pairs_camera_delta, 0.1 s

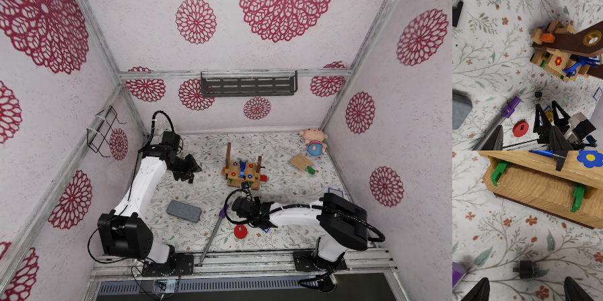R 87 241 880, -14 -7 99, 98 -16 13, 63. L -128 93 795, 47 33 82, 79 -58 -21, 41. Camera 891, -1 -64 -77

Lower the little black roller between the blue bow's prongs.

R: position x=-1 y=+4 z=+0 rotation rx=-0.1 ry=-0.2 rz=-0.9 grip=+1 | L: position x=+0 y=+0 z=+0 rotation rx=+0.1 ry=+0.0 rz=+0.0 grip=-1
